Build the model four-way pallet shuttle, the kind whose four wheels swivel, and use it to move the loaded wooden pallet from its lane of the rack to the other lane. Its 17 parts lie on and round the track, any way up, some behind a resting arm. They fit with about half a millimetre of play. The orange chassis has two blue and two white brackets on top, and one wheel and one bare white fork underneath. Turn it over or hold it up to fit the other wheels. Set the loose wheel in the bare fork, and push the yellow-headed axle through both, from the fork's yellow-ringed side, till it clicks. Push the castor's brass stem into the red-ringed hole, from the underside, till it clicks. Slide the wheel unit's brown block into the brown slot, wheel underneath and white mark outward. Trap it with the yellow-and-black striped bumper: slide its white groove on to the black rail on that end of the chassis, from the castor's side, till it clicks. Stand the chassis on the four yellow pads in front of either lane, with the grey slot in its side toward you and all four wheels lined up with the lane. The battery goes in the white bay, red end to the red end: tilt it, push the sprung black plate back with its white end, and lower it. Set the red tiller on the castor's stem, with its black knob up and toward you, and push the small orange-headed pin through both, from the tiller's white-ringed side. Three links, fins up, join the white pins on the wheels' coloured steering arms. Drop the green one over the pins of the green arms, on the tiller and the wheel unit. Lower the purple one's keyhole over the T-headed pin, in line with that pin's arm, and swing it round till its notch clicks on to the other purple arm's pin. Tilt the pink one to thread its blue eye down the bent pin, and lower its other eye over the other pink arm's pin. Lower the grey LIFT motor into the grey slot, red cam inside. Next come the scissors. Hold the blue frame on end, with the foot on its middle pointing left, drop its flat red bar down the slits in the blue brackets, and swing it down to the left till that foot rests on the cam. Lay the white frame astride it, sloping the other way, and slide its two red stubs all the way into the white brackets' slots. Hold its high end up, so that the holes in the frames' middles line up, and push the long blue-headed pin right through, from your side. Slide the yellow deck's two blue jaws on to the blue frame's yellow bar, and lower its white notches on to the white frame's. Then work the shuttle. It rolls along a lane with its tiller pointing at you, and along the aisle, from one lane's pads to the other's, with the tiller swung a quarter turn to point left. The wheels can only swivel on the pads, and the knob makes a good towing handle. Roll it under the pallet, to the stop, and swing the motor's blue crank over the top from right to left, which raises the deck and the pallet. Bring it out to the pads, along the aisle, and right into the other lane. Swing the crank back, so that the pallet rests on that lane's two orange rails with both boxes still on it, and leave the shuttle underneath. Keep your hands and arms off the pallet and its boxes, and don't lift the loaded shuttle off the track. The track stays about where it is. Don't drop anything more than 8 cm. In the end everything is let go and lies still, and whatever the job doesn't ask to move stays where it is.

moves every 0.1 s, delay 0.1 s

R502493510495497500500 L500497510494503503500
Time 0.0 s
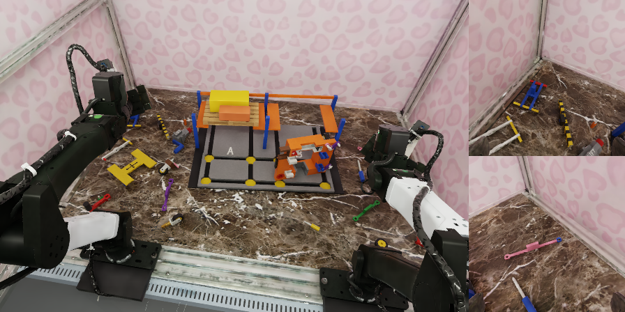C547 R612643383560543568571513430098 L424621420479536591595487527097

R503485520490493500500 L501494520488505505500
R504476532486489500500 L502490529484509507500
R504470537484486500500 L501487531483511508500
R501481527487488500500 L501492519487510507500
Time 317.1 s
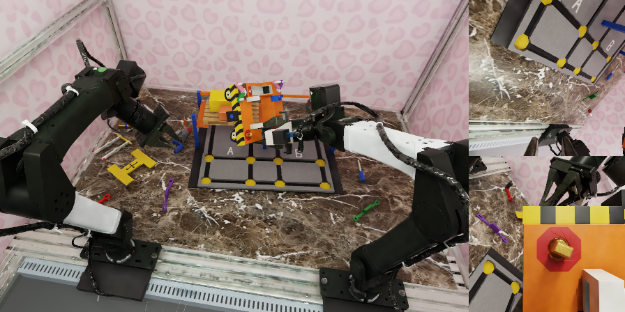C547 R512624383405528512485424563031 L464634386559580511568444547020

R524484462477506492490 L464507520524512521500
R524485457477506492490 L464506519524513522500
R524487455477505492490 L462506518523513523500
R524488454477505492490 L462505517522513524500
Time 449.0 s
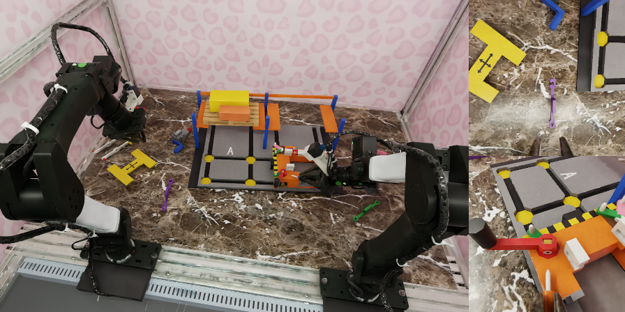C547 R550668383424553538545500590009 L438638392521594526598480494015

L480495512514505512500
L484496512512504510500
L486496512511504509500
L486496512510503509500
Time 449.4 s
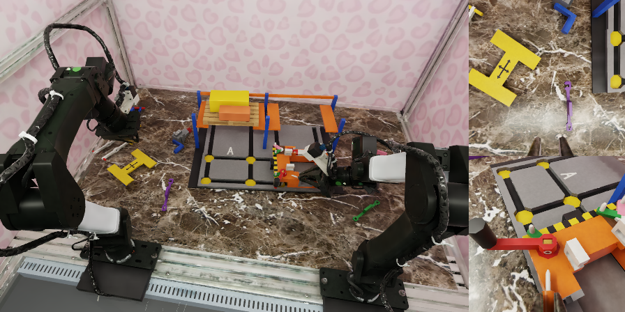C547 R550668383424553538545500590009 L434637392515594531599488488015

L485496511511503509500
L484496511511502509500
L486495511510502508500
L489495512509501506500
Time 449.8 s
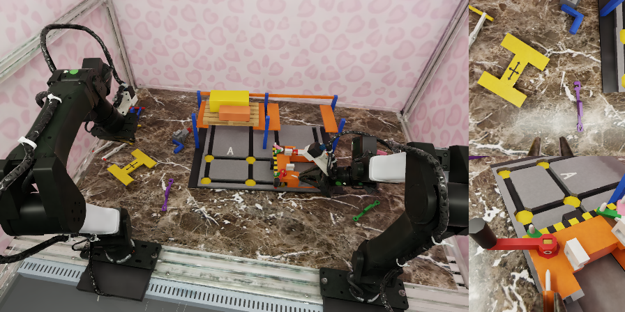C547 R550668383424553538545500590009 L431637392511593534599494485015

L492496513508501505500
L493496512508500504500
L494496512508500504500
L494496512508500503500
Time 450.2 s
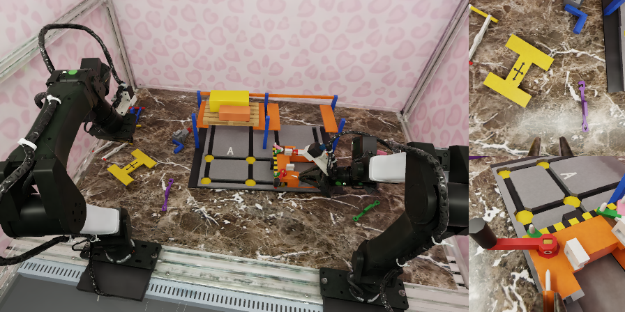C547 R550668383424553538545500590009 L430637392509593535599497484015

L495496511507500503500
L497497510506500502500
L499498507504500501500
L500499504
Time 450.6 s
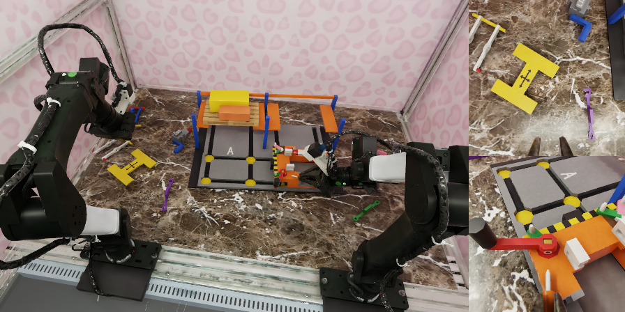C547 R550668383424553538545500590009 L429636394507592540599500484015

L500499502
hold
hold
hold
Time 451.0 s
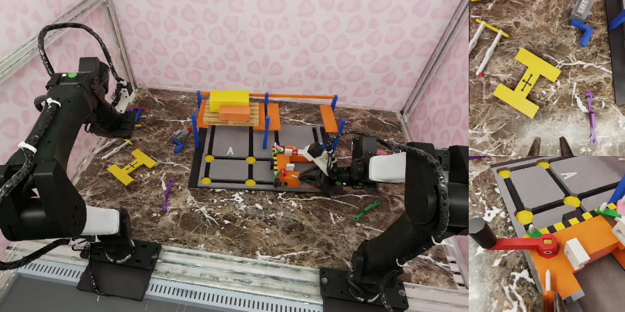C547 R550668383424553538545500590009 L428636395506591541599501484015

R499501501
R497501502
R496501503
R496501505
R497501506
R497502507
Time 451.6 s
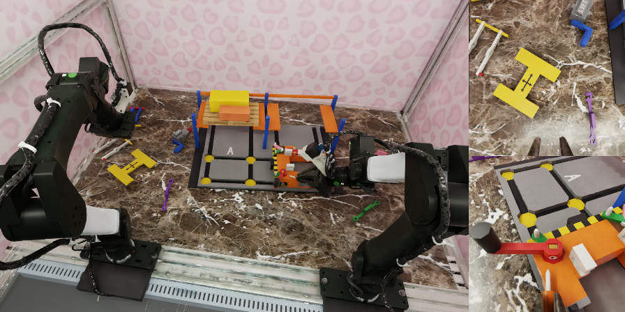C547 R548668383423553537543500590009 L428636395506591541599501484015

R497502507
R497502507
R499502506
R501502506
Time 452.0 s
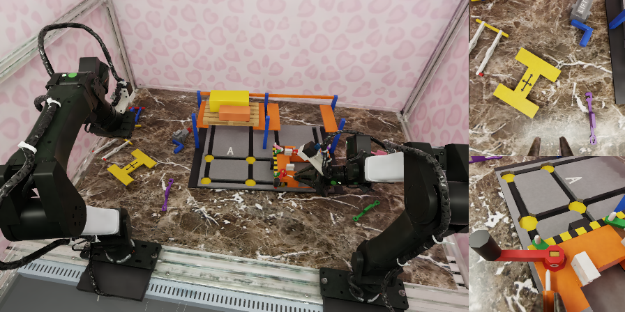C547 R547668383423553536543500590009 L428636395506591541599501484015

R503502505
R503502505
R502502505
R502502505
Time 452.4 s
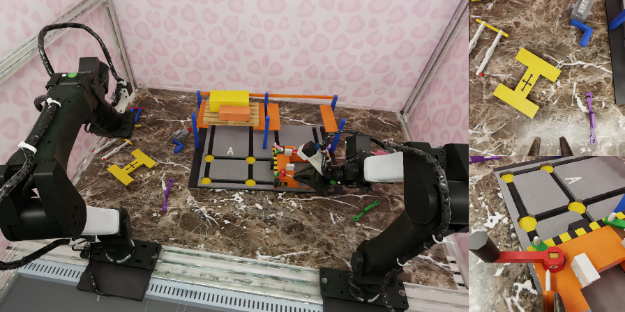C547 R547668384423553537543500590009 L428636395506591541599501484015

R502501504
R502500503
R501499502
hold
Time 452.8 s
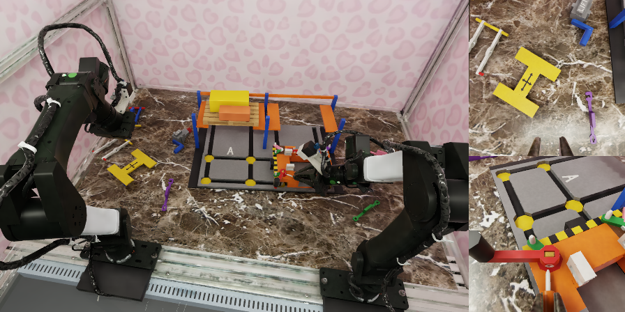C547 R547668384424553538544500590009 L428636395506591541599501484015

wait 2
R500499501
R499498502
R499498502
R498498503
R498498503
R497498503
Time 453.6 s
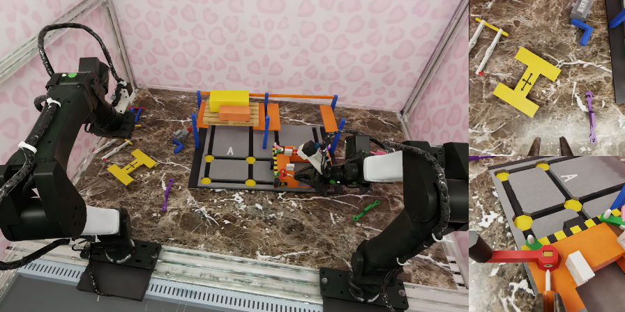C547 R547668385425554538545500589009 L428636395506591541599501484015

R497498503
R497498503
R497498504
R497498504
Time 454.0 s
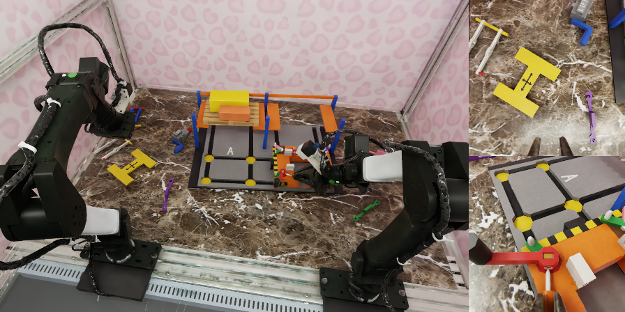C547 R547669385425554538545500589009 L428636395506591541599501484015

R497498503
R498497503
R498497503
R498497502
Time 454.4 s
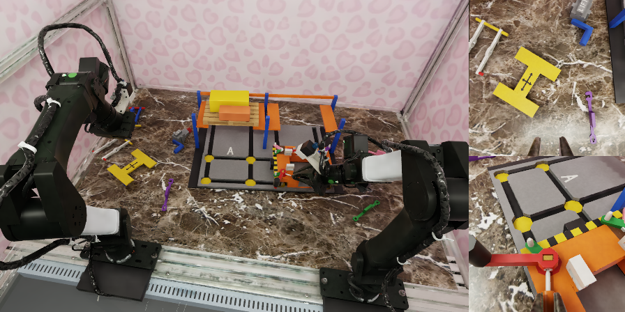C547 R546669385425554538545500589009 L428636395506591541599501484015

R498498502
R499498502
R499498502
R499498502
R500499501
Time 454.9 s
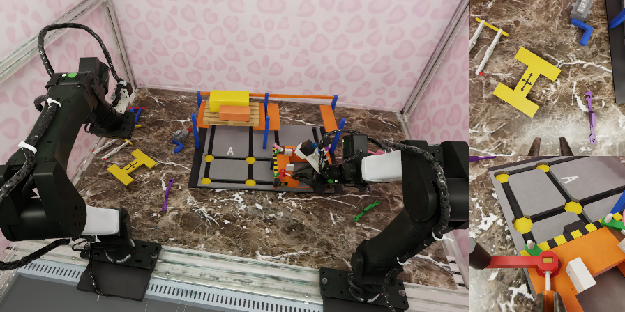C547 R546668385424554538545500589009 L428636395506591541599501484015

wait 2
R499499501
R498499502
R497499503
R496499503
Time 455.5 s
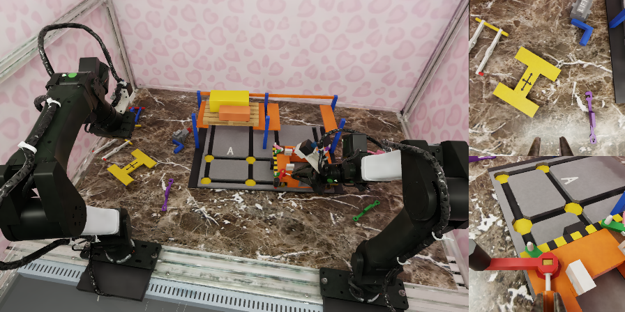C547 R545668386424554538544500590009 L428636395506591541599501484015

R497499502
R499500502
hold
hold
